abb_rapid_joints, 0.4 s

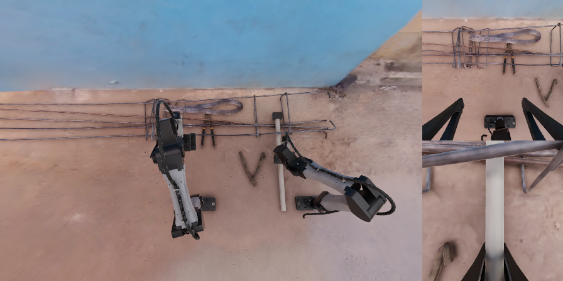R joints 42 91 39 -16 21 38, 270 -148 30, 50 -4 -87, -2 -100 3, 24. L joints 12 79 101 -86 5 11, 277 356 320, 45 0 -89, 0 -100 0, 93. Camera 70 229 1076, 25 0 -97, -1 -100 0
T_ROB_R: MoveAbsJ [41.8,90.8,39.1,-16.5,20.8,38.4], vmax, fine, tool0;
T_ROB_R: g_MoveTo 23.8;
T_ROB_L: MoveAbsJ [12.4,79.4,101.4,-86.1,5.3,11.2], vmax, fine, tool0;
T_ROB_L: g_MoveTo 93.2;

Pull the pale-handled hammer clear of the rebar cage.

T_ROB_R: MoveAbsJ [42.9,88.9,39.2,-16.9,21.3,38.8], vmax, fine, tool0;
T_ROB_R: g_MoveTo 0.0;
